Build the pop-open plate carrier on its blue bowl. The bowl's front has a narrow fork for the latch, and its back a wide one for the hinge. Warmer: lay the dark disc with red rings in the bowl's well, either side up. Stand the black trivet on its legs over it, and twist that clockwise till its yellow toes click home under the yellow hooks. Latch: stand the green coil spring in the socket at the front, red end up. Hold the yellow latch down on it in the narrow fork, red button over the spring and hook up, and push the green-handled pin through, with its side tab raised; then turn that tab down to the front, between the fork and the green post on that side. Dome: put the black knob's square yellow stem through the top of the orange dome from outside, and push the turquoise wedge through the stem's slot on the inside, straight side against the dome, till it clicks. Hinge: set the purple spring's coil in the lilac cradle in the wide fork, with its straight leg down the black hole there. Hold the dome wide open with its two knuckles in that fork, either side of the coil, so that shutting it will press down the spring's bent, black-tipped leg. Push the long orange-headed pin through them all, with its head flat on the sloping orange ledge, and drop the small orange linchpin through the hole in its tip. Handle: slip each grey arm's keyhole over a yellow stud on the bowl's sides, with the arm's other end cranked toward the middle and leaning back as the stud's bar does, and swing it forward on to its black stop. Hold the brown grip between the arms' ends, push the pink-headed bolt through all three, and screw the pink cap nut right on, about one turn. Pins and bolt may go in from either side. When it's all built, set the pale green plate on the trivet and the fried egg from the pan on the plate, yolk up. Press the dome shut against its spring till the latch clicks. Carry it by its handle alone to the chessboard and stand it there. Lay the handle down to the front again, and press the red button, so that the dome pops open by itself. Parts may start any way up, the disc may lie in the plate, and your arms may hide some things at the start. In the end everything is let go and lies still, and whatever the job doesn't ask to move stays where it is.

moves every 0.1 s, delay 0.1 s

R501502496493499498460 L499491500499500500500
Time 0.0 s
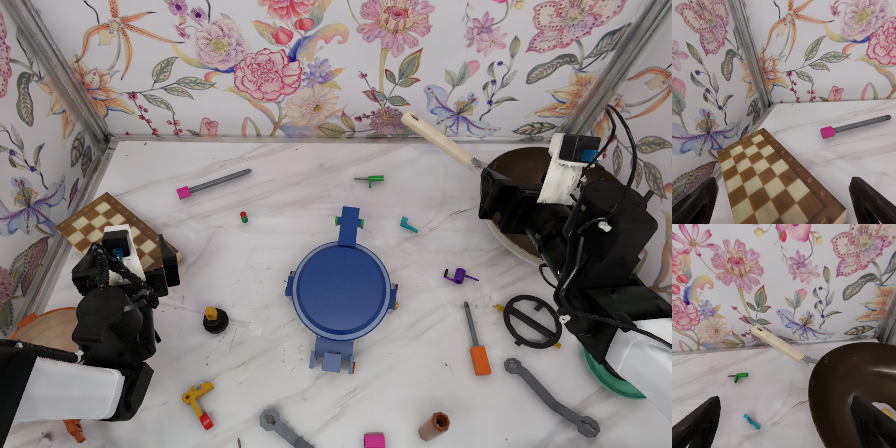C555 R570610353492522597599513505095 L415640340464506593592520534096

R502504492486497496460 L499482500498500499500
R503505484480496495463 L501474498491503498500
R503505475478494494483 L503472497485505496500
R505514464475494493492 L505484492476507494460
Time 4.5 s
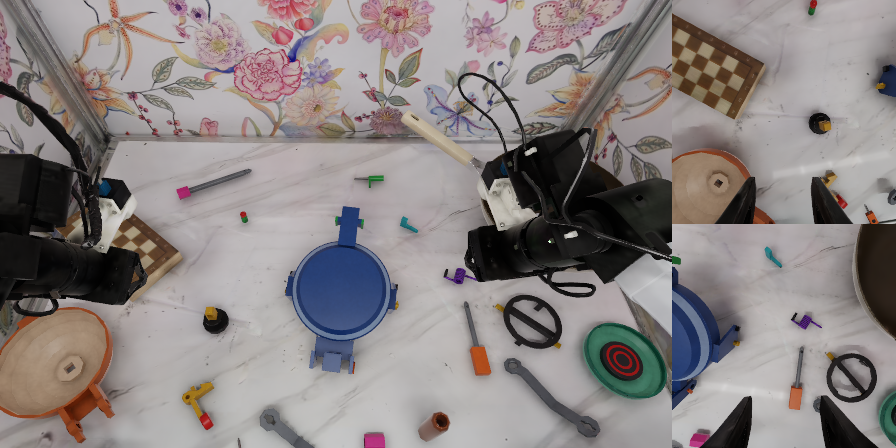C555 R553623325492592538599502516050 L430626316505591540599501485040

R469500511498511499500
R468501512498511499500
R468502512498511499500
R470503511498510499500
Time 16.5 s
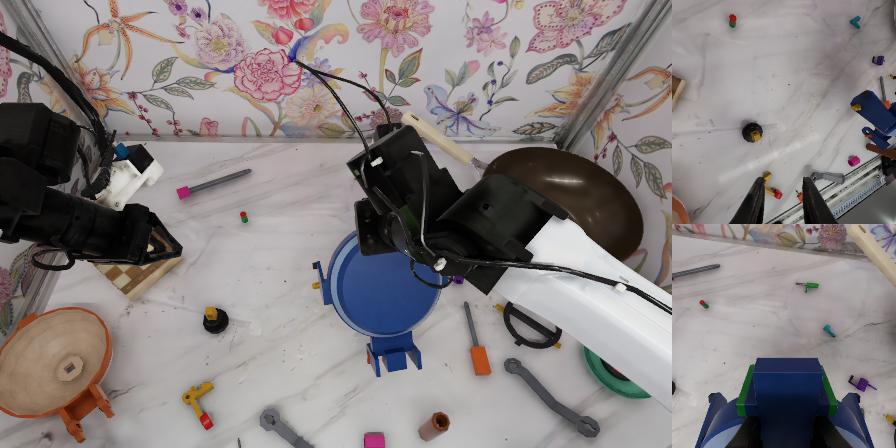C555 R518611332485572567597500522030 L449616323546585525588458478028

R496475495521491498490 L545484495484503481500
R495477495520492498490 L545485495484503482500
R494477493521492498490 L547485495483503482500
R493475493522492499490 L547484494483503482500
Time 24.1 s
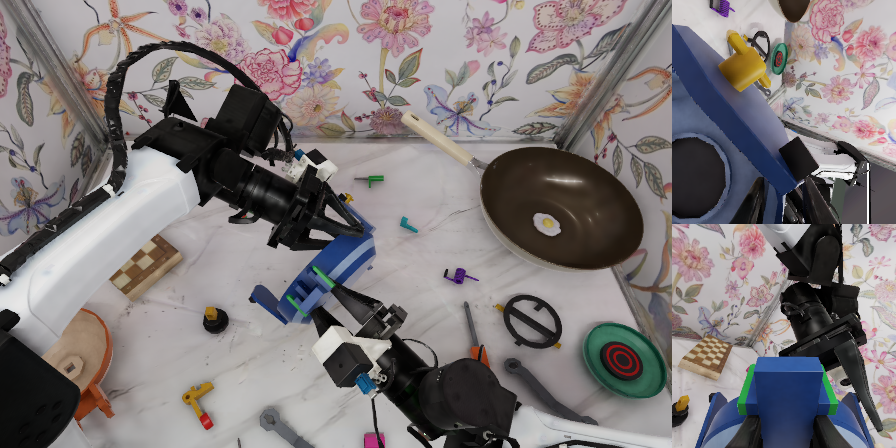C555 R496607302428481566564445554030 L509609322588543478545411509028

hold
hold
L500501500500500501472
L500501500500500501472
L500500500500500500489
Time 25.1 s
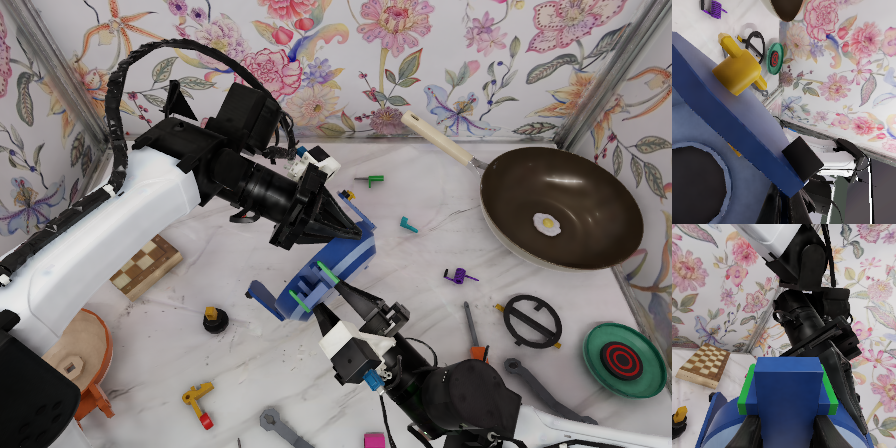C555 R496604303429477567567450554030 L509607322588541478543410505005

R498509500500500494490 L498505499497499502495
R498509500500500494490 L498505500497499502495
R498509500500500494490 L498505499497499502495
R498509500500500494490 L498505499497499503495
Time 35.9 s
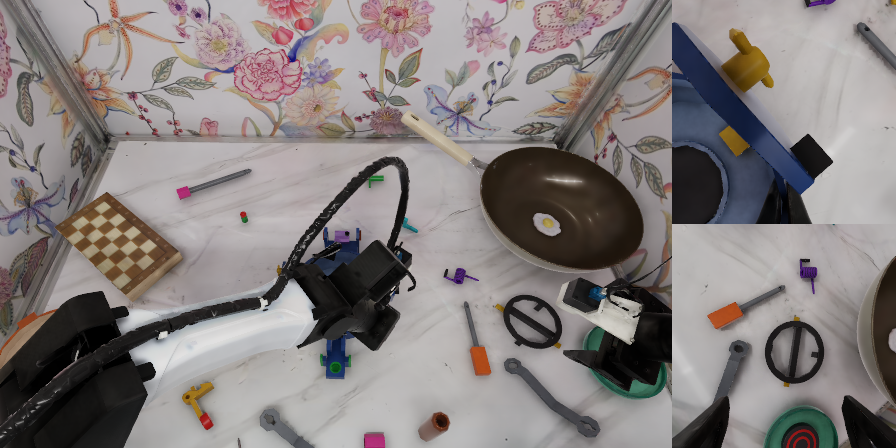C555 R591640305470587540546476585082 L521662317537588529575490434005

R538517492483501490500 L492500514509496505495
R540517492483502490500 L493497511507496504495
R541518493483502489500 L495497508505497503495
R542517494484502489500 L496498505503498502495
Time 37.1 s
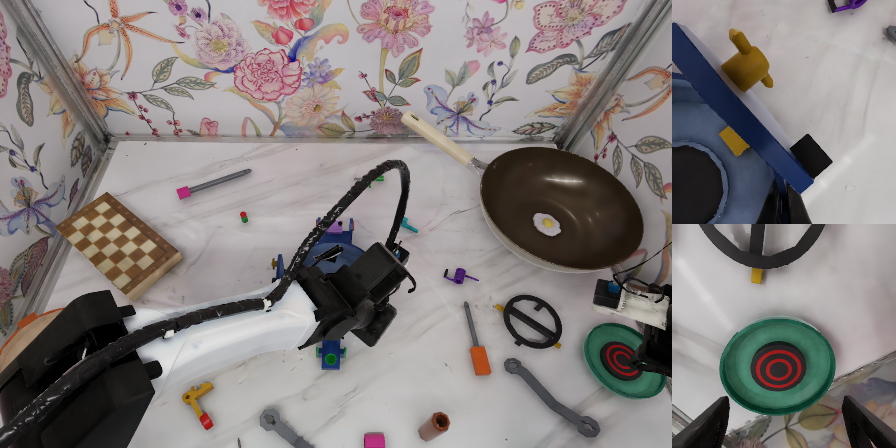C555 R622655305498600507547495588082 L519662320532587537577500436005

R507509494494501499500
R506509495495501499500
R505509494494500500500
R504511494494501501500
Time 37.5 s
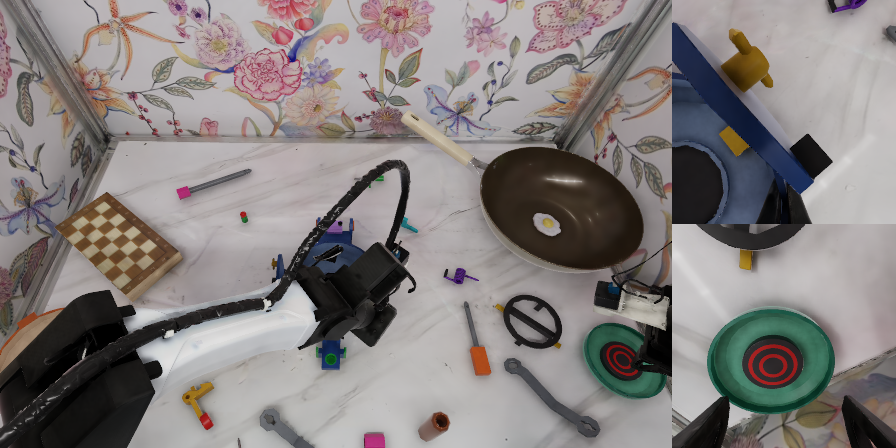C555 R625658306501600506548494588082 L519662320532587537577500436005

R502510493494501501500
R501507493495501501500
R499504492495500502500
R498504491495500502500
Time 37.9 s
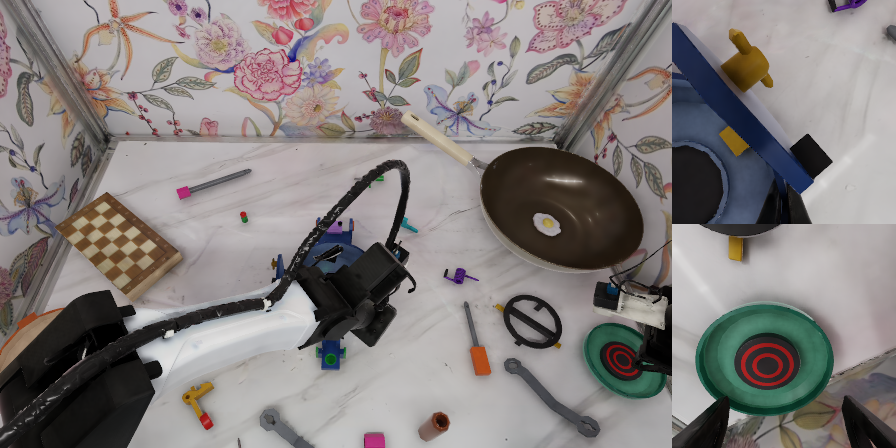C555 R626659306502600505548495588082 L519662320531587537577500436005

R497504491495501503500
R497503492496500503500
R496502493497500502500 L501498500
R497500495 L501498500
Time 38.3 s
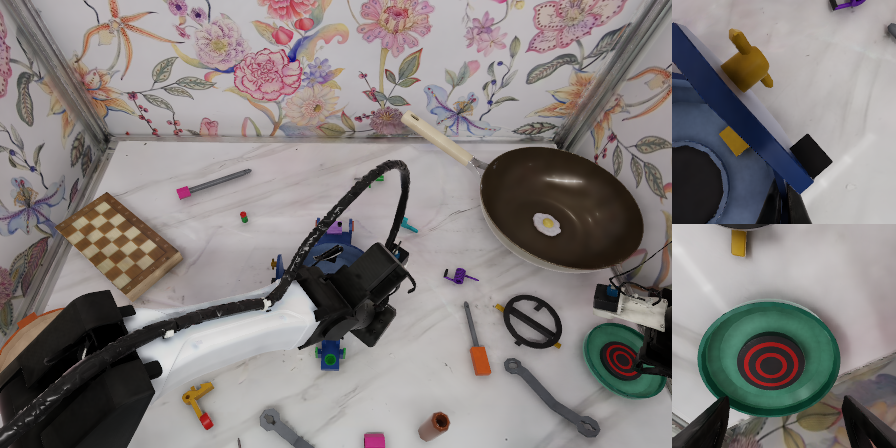C555 R626660305501600502548498587082 L519662320531588537577500436005

R498500497 L501498500
R498500498 L501498501
L501499501
L501498501
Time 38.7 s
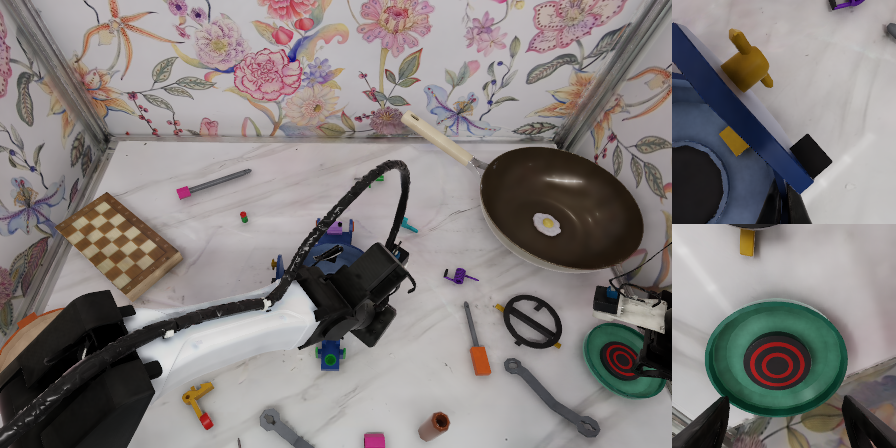C555 R625660304500600501548499588082 L519662320531588537577499436005

hold
L501498501
L504501503502500498495
L506504504503500497495
L505508504502499497495
R501498501 L503511502
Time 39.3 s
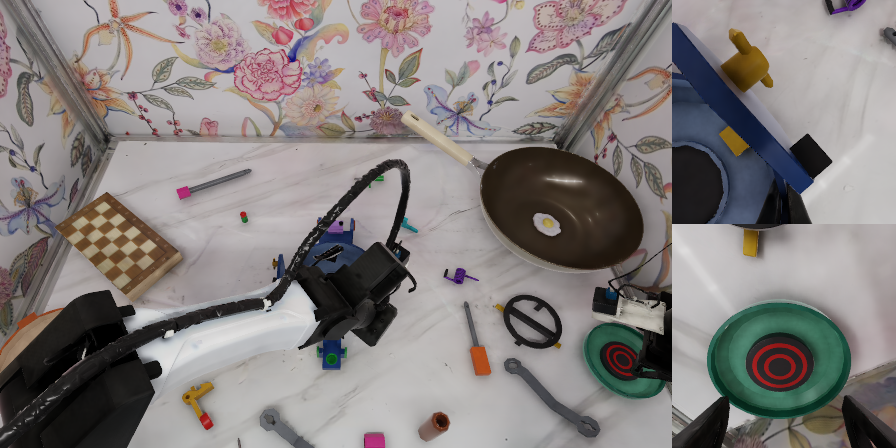C555 R625661304500600500548500588082 L520662321533586538577499436005

R501498501 L499515500500500500495
R501498501 L497518498
R501498501 L495520497498500503495
R501498501 L495522496498500503495
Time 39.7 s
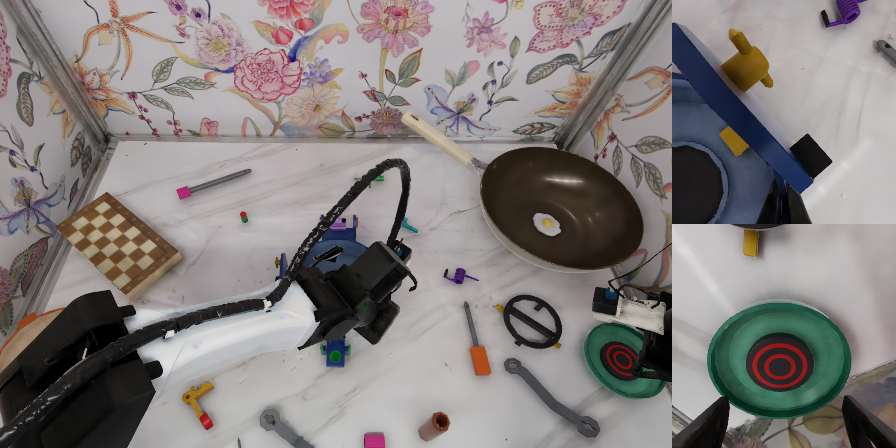C555 R625661304500600500548500588082 L521661321535585539577498436005

R501498501 L494524496498500504495
L494524496498500504495
L494523496498500503495
L495521496498500503495
L495520497498500503495
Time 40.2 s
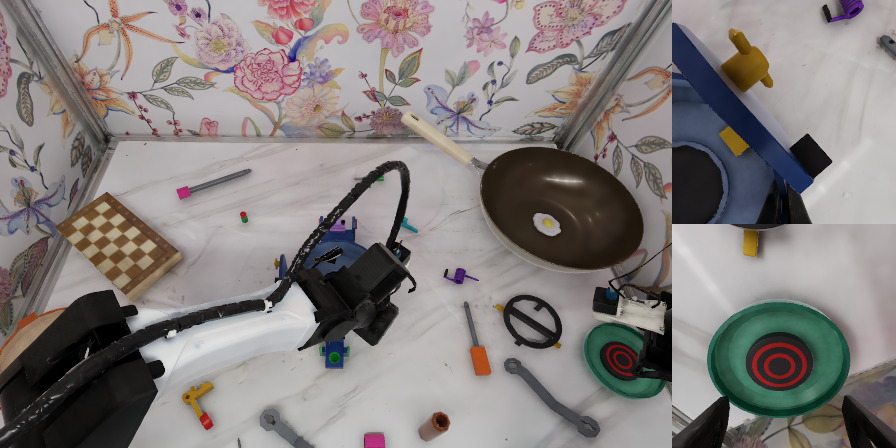C555 R625660304500600501548499588082 L520663321534586538577499436005

L496519497498500503514
L496519497498500503509
L496518497498500503507
L492521493496500504500
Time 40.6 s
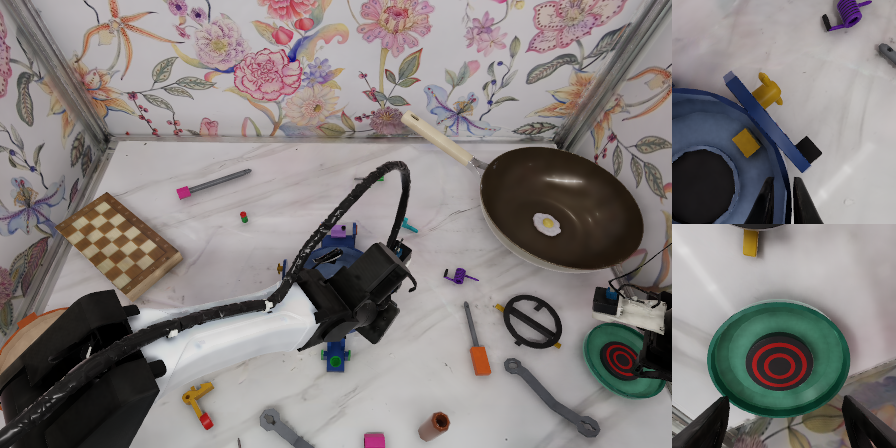C555 R625660304500600501548499588082 L521662323535584541577499436015

L491522490495500505500
L492516491495500504500
L496508494497500502500
L497503496
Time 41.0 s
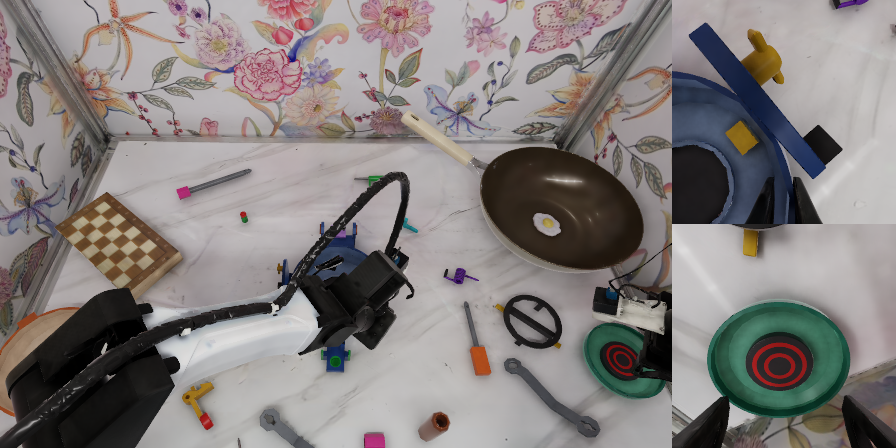C555 R625660304500600501548499588082 L520667321533586539577500436014

L497502497
L498501497
L499500498
hold
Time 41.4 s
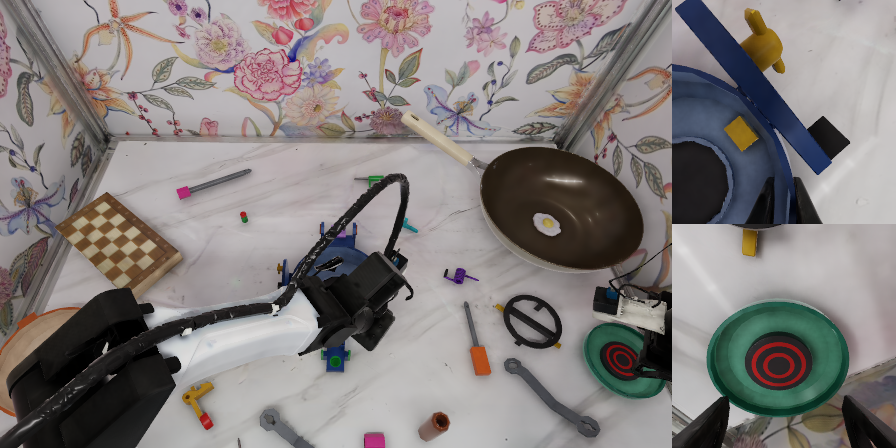C555 R625660304500600501548499588082 L519667321532587538576500436014

hold
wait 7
R501510503501501500500
R503518505502501499500
R503522506503501499500
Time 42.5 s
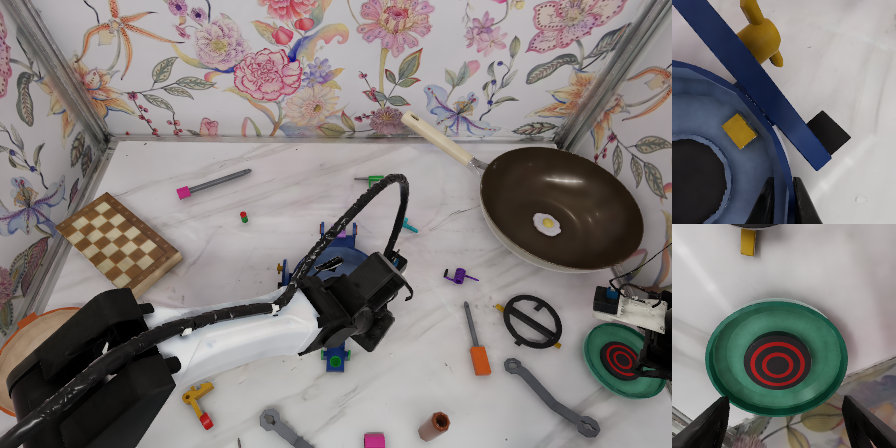C555 R626660305502600502548497588082 L519668320532587538576500436014

R500526503
R498525502500500501500
R497524501
R496521500
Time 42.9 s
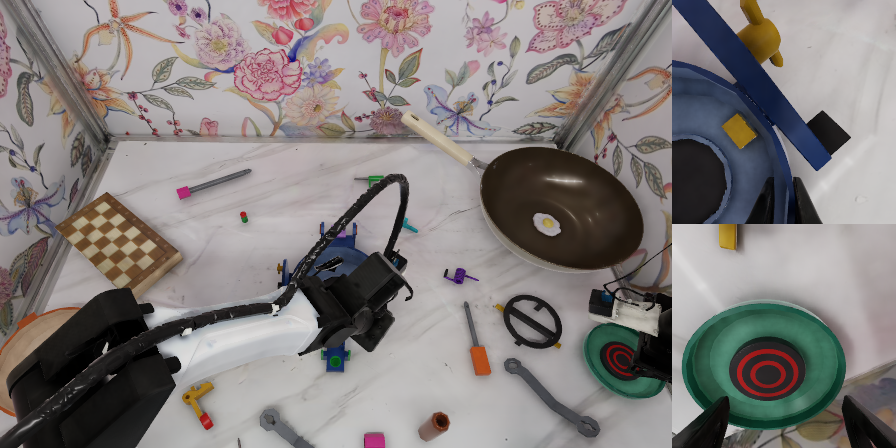C555 R627665306503600504548495588082 L519668320532587538576500436014

R494520498498500503500
R493520497497500504500
R492520496496500504500
R491519495496500504500
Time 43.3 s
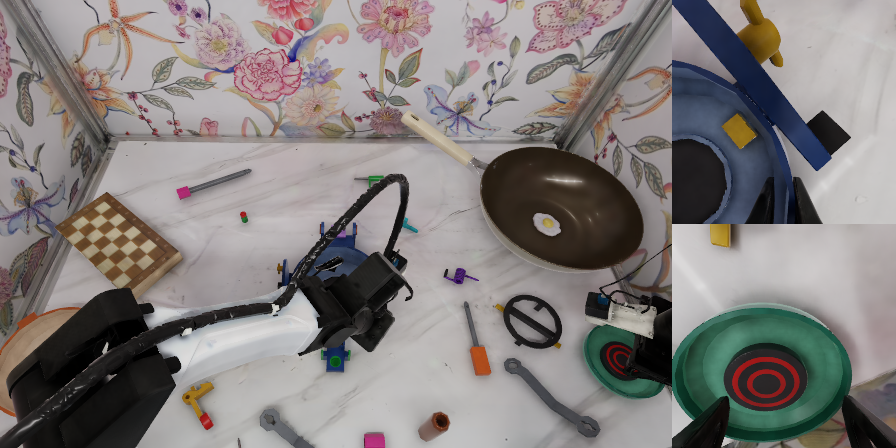C555 R627667306503600504548495588082 L519668320532587538576500436014

R491517494496500504500
R492515494496500504500
R493513495497500504500
R493513496497500504500
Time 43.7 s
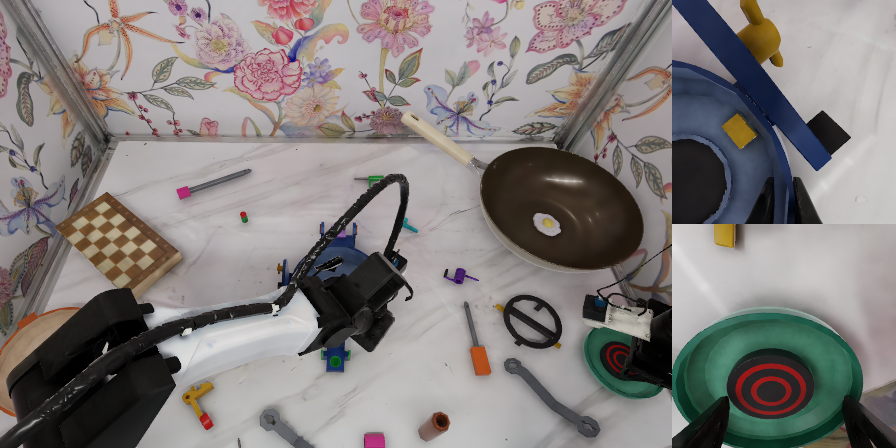C555 R626668305502600503548497588082 L519668320532587538576500436014

R493512496497500503500
R493512496497500503460
R493512496497500503460
R494511496497500503460
R497507498499500502460
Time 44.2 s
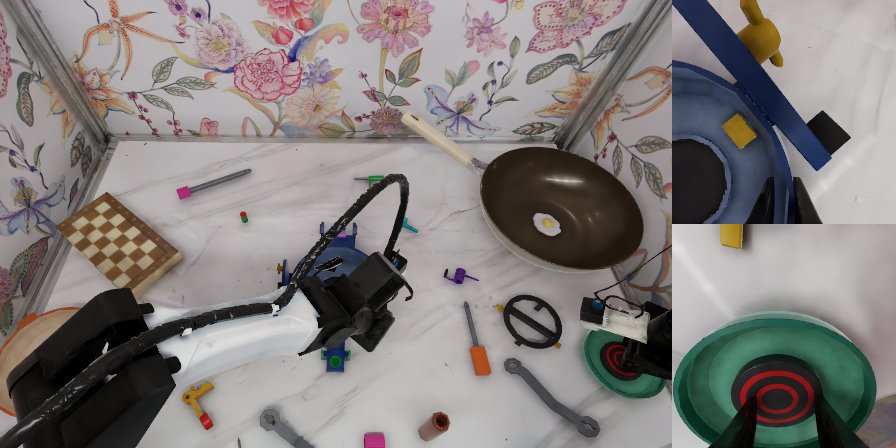C555 R625670304500600500548500588039 L519668320532587538576500436014

R498504501500500501465
R499504501500500501488
R499504502
R499504501
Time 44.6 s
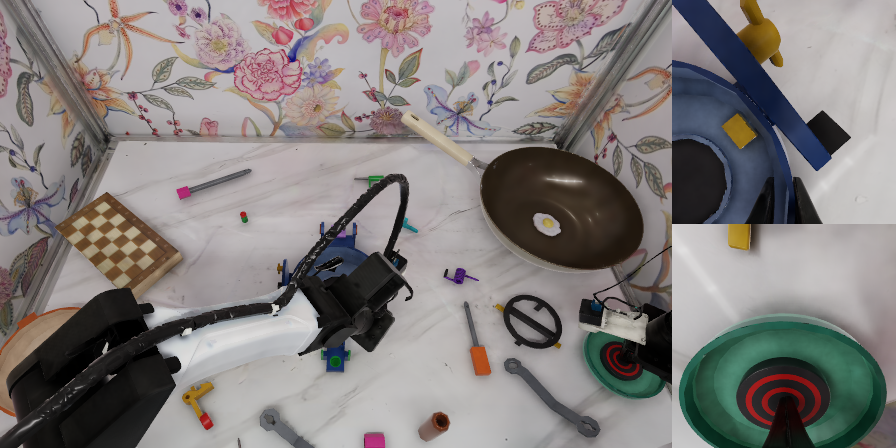C555 R625670303499600500548500588000 L519667320532587538576500436014

R499504501
R499504501
R499504501
R499504501
R499504501
R499504501
R499504501
R499504501
R499504501
R499504501
R499504501
R499504501
R499504501
R499504501
R499504501500500501540
R499504501500500501540
R497504497498500501540
R492505490495500503540
R491505488494500504540
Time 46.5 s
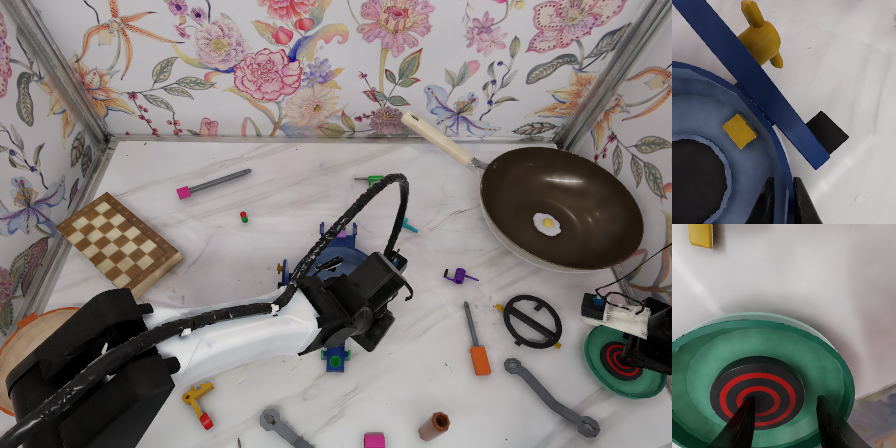C555 R627670308503600507548493588064 L519667320532587538576500436014

R489507484493501505522
R500500500500500500507
R500500500500500500500
hold
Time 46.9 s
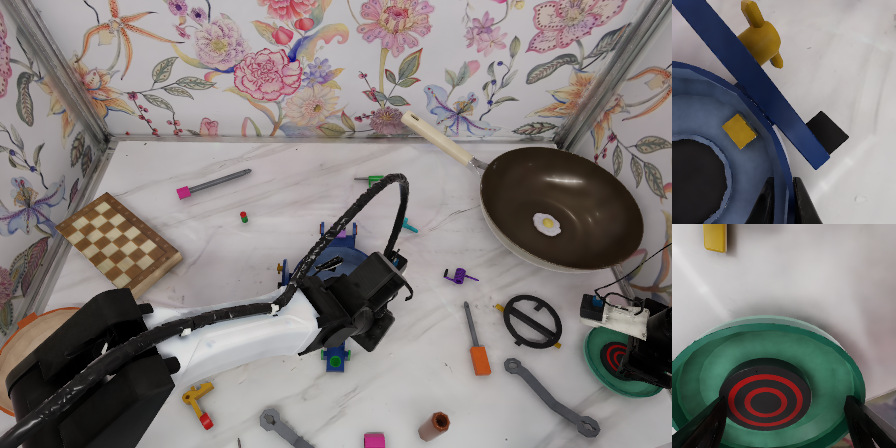C555 R626670306501600504548496588086 L519667320532587538576500436014

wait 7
R499498499
R498496498499500501500
R498495497
R498494496498500501500
R496495491496501502493
R494495487495502502493
R495495487495502502500
R498496493498502500500
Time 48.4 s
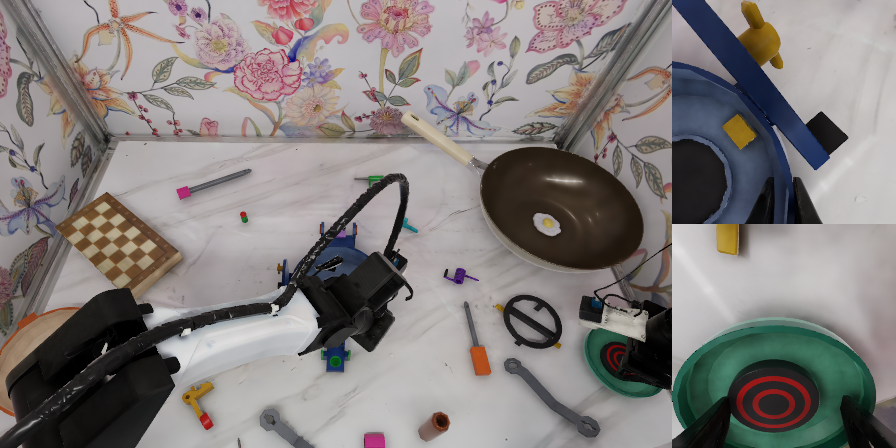C555 R624670304499600500548500588080 L519667320532587538576500436014

R502496498500501498500
R503496500
R505496502
R506497502502501497500
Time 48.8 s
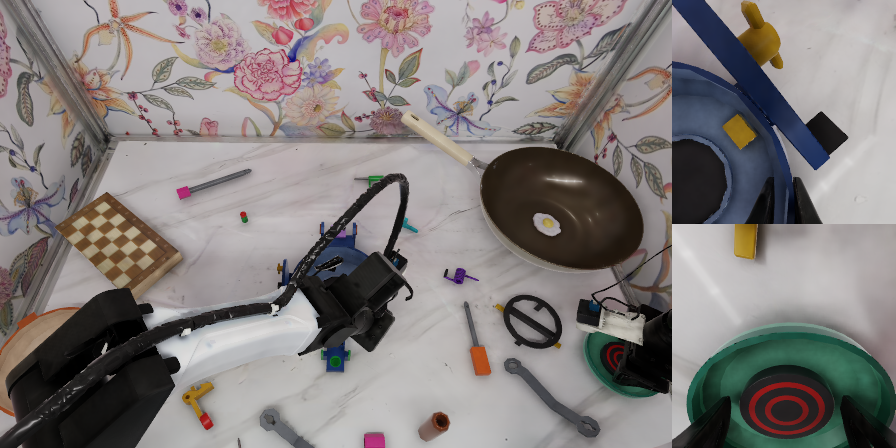C555 R623671303498600499548502588080 L519667320532587538576500436014

R505498502501501497500
R505498502501501497500
R504497501
R503497499500501498500
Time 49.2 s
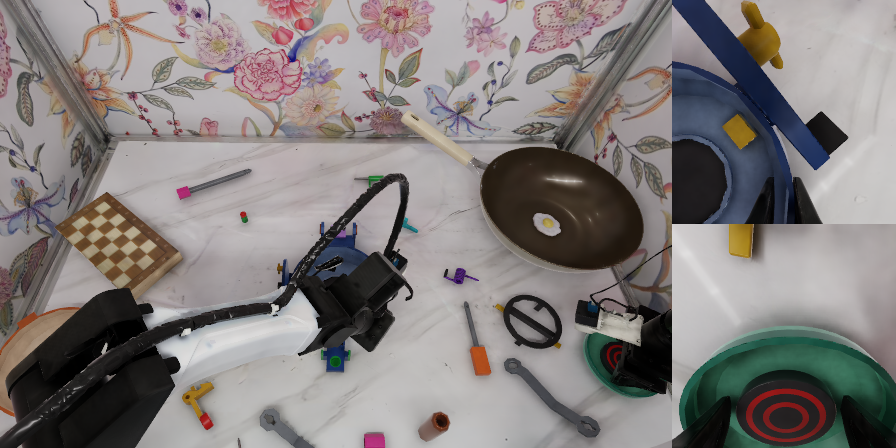C555 R624672303497600499548502588080 L519667320532587538576500436014

R503496499
R503496499
R503496499
R503496499
R503496499
R503496499
R503496500
R502497499
R502497500
R502497500
R502497500
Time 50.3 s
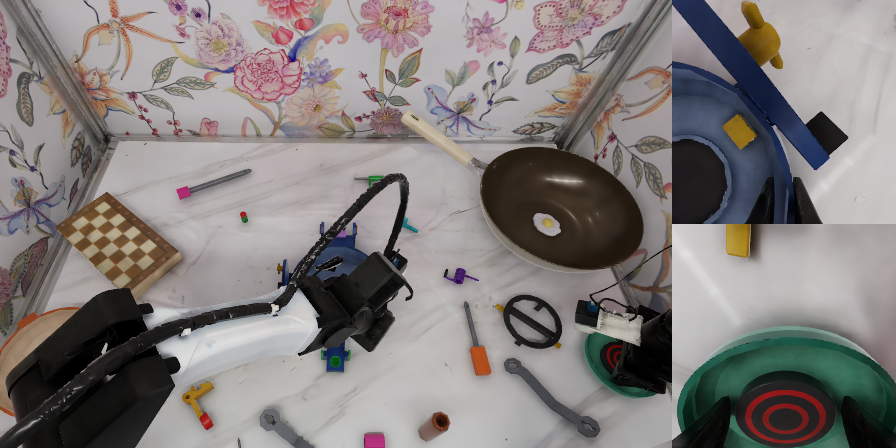C555 R624673303498600499549502587080 L519667320532587538576500436014

R501497500
R500497501
R500497502
R499498501
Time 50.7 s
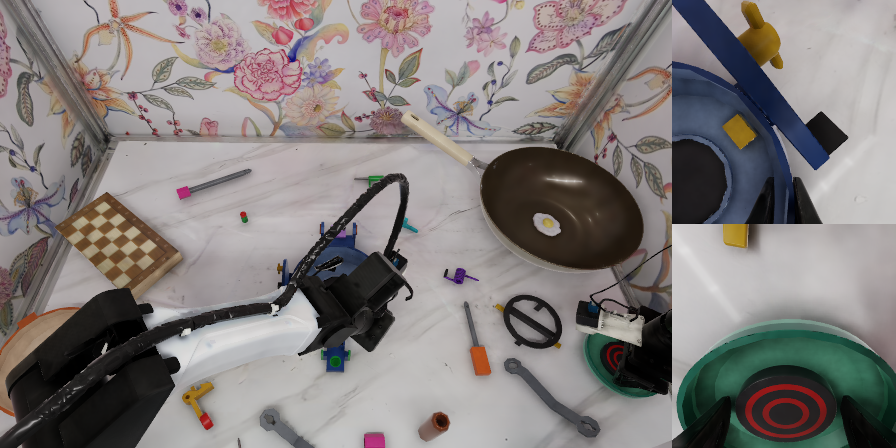C555 R624672303499600499549502587080 L519667320532587538576500436014

hold
hold
hold
hold
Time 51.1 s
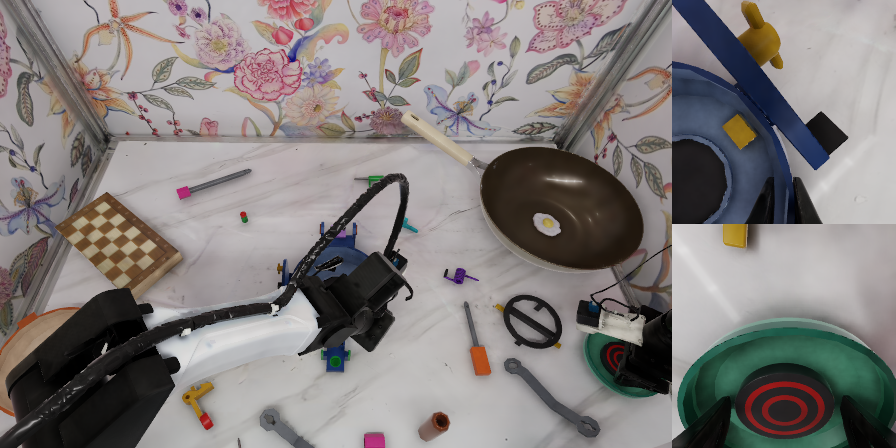C555 R625672303500600499549501587080 L519667320532587538576500436014

hold
R499500501501499501495
R499500501501499501495
R499500501501500501490
R500500500500500500490
R500500500500500500490
